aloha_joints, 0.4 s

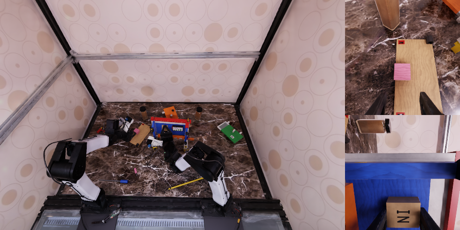R joints 51 115 44 72 40 -89, 380 -9 150, 98 18 1, 0 -2 100, 42. L joints -6 98 48 2 16 17, 413 222 64, 62 -33 -71, -46 -89 0, 48. Camera -121 -72 885, 64 2 -77, 2 -100 -1
[-0.104, 1.706, 0.846, 0.028, 0.272, 0.292, 0.51, 0.893, 2.005, 0.764, 1.251, 0.701, -1.560, 0.44]

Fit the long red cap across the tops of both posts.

[-0.104, 1.706, 0.846, 0.028, 0.272, 0.292, 0.51, 0.900, 2.006, 0.772, 1.246, 0.661, -1.552, 0.00]
